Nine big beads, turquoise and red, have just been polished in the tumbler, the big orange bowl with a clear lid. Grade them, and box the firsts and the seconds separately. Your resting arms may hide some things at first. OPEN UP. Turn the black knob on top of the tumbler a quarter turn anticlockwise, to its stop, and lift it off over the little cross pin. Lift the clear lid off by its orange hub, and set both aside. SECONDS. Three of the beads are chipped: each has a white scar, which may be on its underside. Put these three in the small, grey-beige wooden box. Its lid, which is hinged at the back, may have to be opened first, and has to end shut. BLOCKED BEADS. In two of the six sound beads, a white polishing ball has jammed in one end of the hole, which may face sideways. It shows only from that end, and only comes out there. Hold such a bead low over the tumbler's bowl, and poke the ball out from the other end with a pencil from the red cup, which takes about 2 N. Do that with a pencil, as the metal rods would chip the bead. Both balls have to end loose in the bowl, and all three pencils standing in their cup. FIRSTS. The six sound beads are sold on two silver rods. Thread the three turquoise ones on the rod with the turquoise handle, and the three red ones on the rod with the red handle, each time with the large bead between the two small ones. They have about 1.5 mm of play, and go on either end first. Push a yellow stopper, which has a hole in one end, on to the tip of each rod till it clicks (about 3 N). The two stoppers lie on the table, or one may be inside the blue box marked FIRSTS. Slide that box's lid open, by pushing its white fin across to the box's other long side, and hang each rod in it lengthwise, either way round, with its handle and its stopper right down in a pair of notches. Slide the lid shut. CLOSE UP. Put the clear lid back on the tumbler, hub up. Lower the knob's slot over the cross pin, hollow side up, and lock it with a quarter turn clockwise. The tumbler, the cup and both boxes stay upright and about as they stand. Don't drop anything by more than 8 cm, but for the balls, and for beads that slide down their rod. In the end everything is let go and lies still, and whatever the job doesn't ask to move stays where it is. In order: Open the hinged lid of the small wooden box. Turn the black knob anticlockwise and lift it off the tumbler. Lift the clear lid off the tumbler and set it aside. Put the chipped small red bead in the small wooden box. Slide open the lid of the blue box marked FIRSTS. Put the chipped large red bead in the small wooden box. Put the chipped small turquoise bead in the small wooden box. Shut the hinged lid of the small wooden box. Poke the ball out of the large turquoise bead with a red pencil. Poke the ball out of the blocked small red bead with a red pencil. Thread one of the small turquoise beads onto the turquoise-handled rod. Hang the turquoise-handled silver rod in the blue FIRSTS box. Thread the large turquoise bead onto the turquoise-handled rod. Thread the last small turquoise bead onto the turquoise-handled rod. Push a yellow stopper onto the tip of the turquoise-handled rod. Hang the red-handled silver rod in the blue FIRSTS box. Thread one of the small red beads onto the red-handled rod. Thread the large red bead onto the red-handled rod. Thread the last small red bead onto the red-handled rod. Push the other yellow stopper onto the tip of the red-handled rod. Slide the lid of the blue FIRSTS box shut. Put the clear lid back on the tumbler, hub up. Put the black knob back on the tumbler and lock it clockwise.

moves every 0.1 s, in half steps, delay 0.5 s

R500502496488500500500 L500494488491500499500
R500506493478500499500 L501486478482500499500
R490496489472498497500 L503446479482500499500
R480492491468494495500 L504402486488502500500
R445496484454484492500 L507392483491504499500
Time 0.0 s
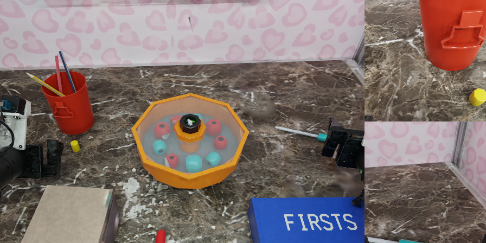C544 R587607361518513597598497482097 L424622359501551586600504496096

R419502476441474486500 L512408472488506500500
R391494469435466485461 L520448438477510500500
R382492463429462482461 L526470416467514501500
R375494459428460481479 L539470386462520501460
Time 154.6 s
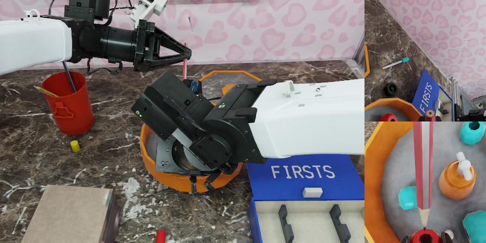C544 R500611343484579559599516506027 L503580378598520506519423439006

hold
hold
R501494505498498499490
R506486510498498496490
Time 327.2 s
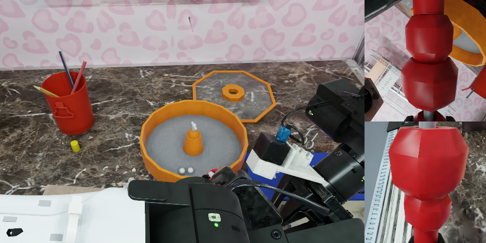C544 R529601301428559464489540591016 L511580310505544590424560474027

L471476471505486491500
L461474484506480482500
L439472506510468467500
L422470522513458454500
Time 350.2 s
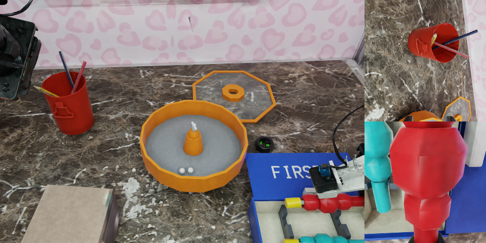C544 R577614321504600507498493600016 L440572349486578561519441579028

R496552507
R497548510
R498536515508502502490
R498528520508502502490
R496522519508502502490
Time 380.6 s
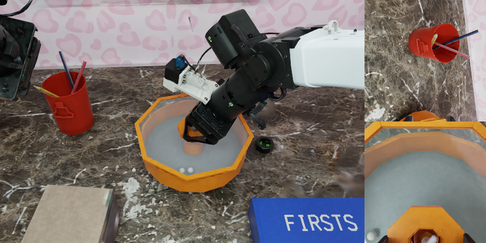C544 R506608357453584527548500588058 L440572349486578561519441579028

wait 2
R500492500
R501484498
R500474500502500501490
R500466500504502505490
R500456500506502506490
R500448500508502507490
R500440500509502508490
R501432498510502511490
R500428500512502512490
R497424501514502513490
R496430500514502513490
R496436500512502512490
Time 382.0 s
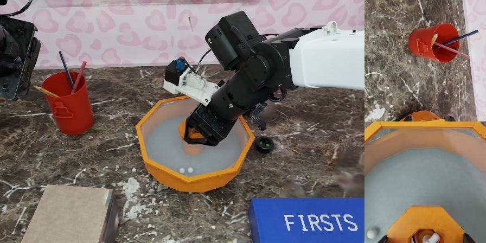C544 R506608357453585526548500588058 L440572349486578561519441579028

R495440501511502513490
R495440501511502513490
R495440501511502513490
R495440501511500513490
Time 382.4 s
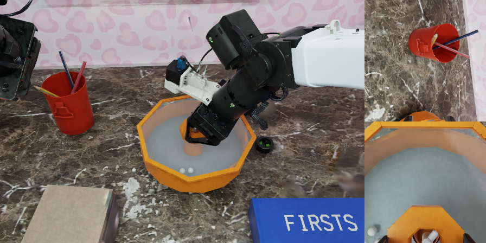C544 R507608357454585526549499587058 L440572349486578561519441579028

R495440501511500513490
R493440500511500513490
R493448500509500512490
R493472500503500506490
R494498503
R494508503
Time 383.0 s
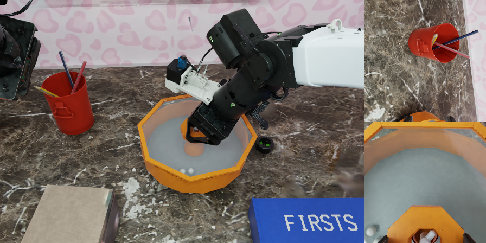C544 R507607357454585527549499587058 L440572349486578561519441579028

R494508506
R496508507
R497508505
R499510502
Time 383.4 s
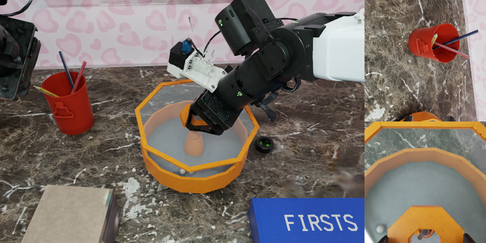C544 R507599356450581532549497587058 L440572349486578561519441579028

R500508500
R501504498
hold
hold
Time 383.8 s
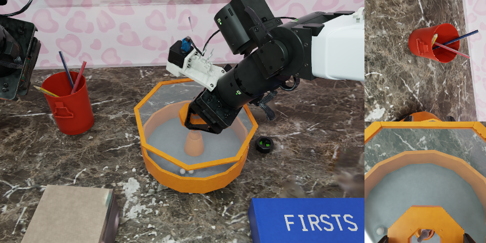C544 R506599357449580531549497587058 L440572349486578561519441579028

hold
R500506500
R503512499
R503518499498500499490
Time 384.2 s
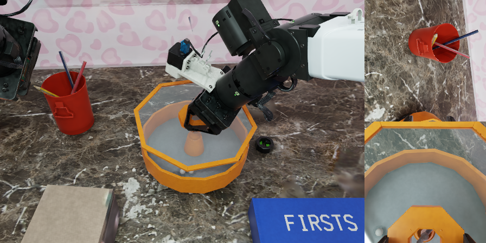C544 R506600357450581531549498587058 L440572349486578561519441579028

R503518499
R501522498
R502522497
R502522497
R505524496
R503522495
R503520495
R502518497
R502516497
R502516497
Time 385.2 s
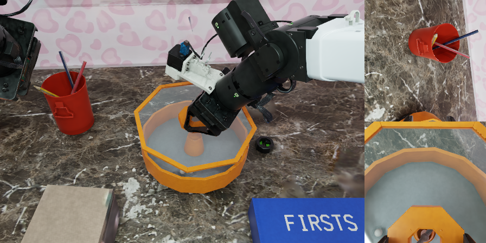C544 R506601357450581531549498587058 L440572349486578561519441579028

R502516497
R502514497
R501508498
hold
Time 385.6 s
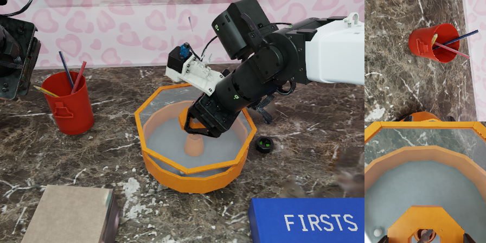C544 R506601357450581530549498587058 L440572349486578561519441579028

hold
hold
hold
hold
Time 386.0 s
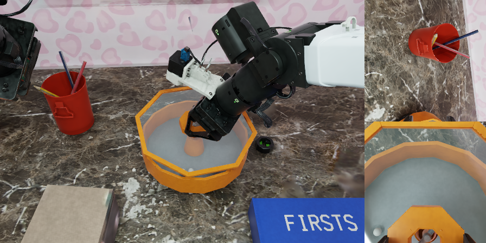C544 R507603356450582530549498587058 L440572349486578561519441579028

R501506498498500499490
R501508498
R501512498498500496490
R500512500
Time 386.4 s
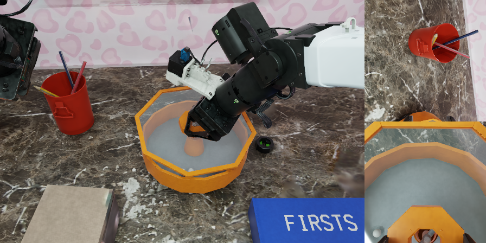C544 R506603357450581530549498587058 L440572349486578561519441579028

R500514500498500496490
R502516501496500495490
R502518501
R502518501496500495490
R502512501
R502512501
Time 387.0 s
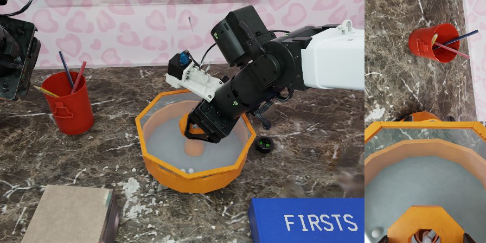C544 R506605356451582529549499587058 L440572349486578561519441579028

R502512501498500496490
R502508501
R503514499
R503518499496498495490
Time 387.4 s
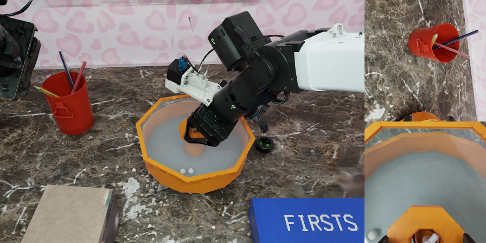C544 R506608356452583527549500587058 L440572349486578561519441579028

R503518499496498495490
R503518499496498495490
R501518498496498495490
R501518498496498495490
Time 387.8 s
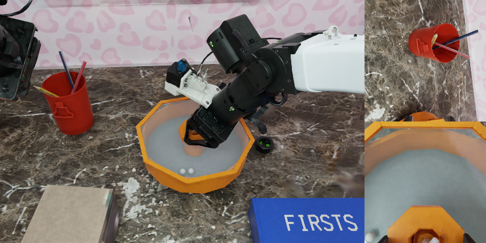C544 R506609357452584527549500587058 L440572349486578561519441579028

R501516498
R500500500500500500490
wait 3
R501504498
R501508498499500497490
R504510498498500496490
R504514498496500495490
R504512498
R504512498
R504512498
R504512498
R504512498
R504512498
R504512498
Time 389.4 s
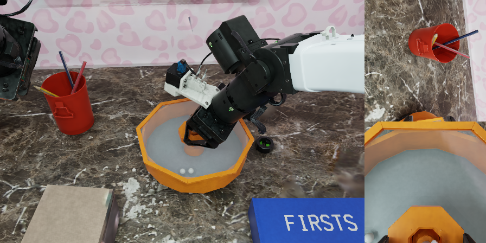C544 R506610357452584526549501587058 L440572349486578561519441579028

R505512496
R505504496
R505496496
R505486496499502497490
R505478496503502499490
R505470496503502502490
R505462496505502503490
R505454496507504504490
R505446496509504505490
R506438494510504506490
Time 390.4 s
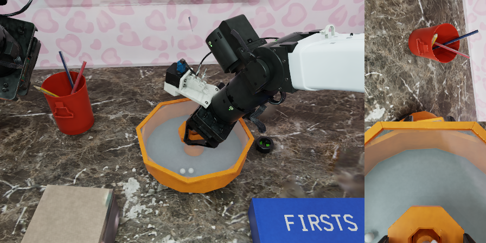C544 R506610357452584526548501588058 L440572349486578561519441579028

R506432494511504509490
R505440496512504507490
R504450498510504506490
R504458498509504505490
R504462498507504504490
R504460498507504504490
R504460498507504504490
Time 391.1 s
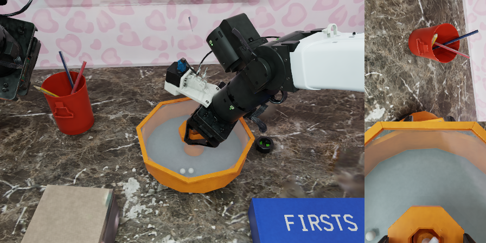C544 R506609357452584526548500588058 L440572349486578561519441579028

R504460498507504504490
R504460498507504504490
R503462499507504504490
R502466501507502504490
R500476500505500503490
R498492499
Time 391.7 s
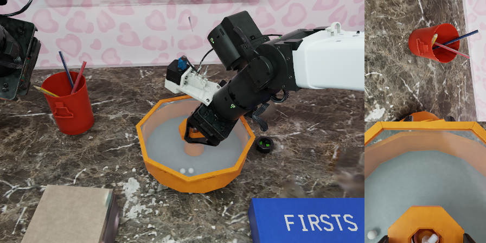C544 R506608357452584526548500588058 L440572349486578561519441579028

R497504501
R499506502
R498506503
R500504504
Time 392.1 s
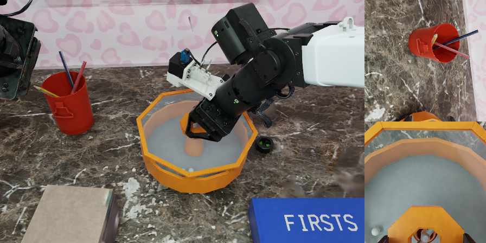C544 R507603357451582529549498587058 L440572349486578561519441579028

R500504504
R500504504
R500504504
R500504504
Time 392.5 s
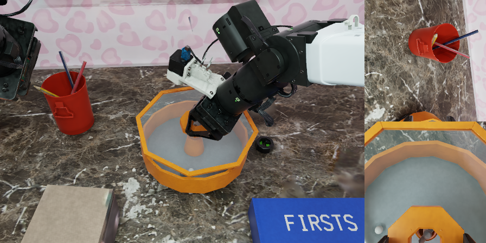C544 R507603356451582530549498587058 L440572349486578561519441579028

R500504504
R498504503
R498504503
R498502503
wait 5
R499498502
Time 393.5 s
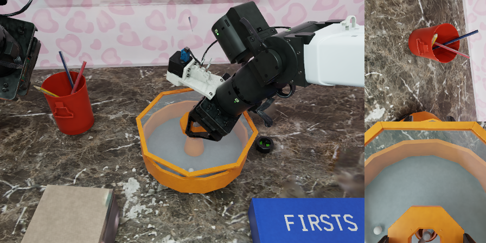C544 R507603356451582529549498587058 L440572349486578561519441579028

R498498503501502503490
R498502503
R498506503500500500490
R500512500
R501518498495500497490
R503520499495500497490
R501524498495500497490
R501518498
R501518498497500498490
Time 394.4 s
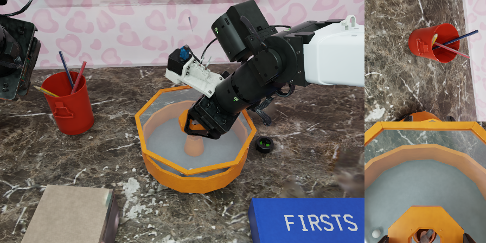C544 R506603357450581530549498587058 L440572349486578561519441579028

R503518499495500497490
R503520499
R502522497496500495490
R502520497
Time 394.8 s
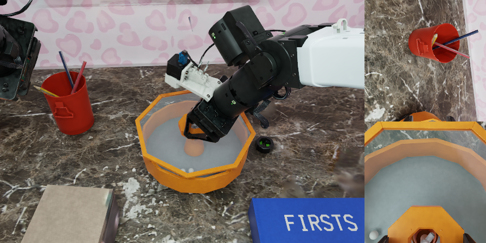C544 R506606357451583529549499587058 L440572349486578561519441579028

R502516497497498498490
R502514497
R502514497
R502514497
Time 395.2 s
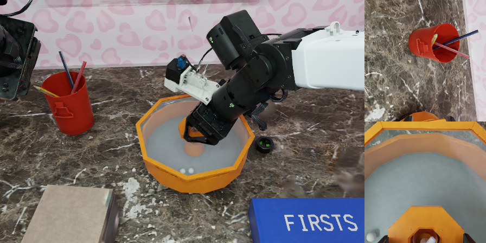C544 R506608357452584527549500587058 L440572349486578561519441579028

R502512497
R502512497
R500512496
R500510496
R499508497
R502504497
R501504498
R500504496
